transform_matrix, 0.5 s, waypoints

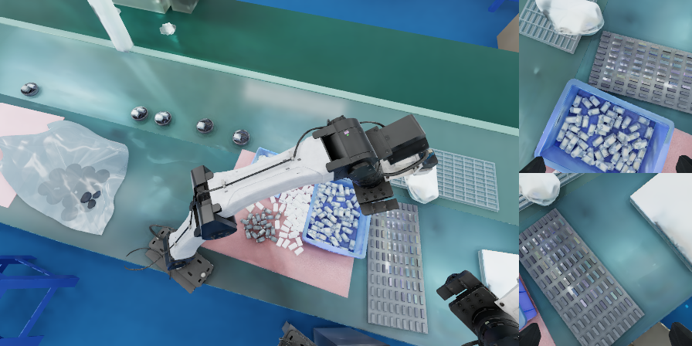R 289 -350 252, 56 -12 -82, -24 -97 -2, 94. L 384 -95 261, 35 -40 -85, -74 -67 1, 95. Camera 63 -7 798, 33 24 -91, 59 -81 0
right matrix: 0.798 -0.235 0.556 0.289 -0.202 -0.972 -0.121 -0.350 0.568 -0.016 -0.823 0.252; gripper: 0.094
left matrix: 0.566 -0.745 0.353 0.384 -0.627 -0.667 -0.402 -0.095 0.535 0.006 -0.845 0.261; gripper: 0.095

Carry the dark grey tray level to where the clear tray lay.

done
